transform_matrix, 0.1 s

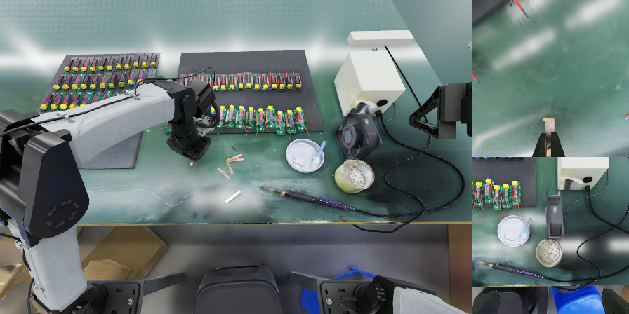R 279 -352 304, 46 0 -89, -1 -100 0, 92. L 358 106 27, -5 2 -100, -47 -88 1, 6. Camera 85 -27 573, 44 2 -90, 0 -100 -2
right matrix: 0.885 -0.005 0.465 0.279 -0.006 -1.000 0.000 -0.352 0.465 -0.002 -0.885 0.304; gripper: 0.092
left matrix: 0.883 -0.467 -0.050 0.358 -0.466 -0.884 0.020 0.106 -0.054 0.005 -0.999 0.027; gripper: 0.006

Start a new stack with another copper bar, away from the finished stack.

right matrix: 0.885 -0.005 0.466 0.279 -0.006 -1.000 0.000 -0.352 0.466 -0.003 -0.885 0.305
left matrix: 0.879 -0.476 -0.007 0.363 -0.476 -0.879 0.001 0.111 -0.007 0.003 -1.000 0.039; gripper: 0.000
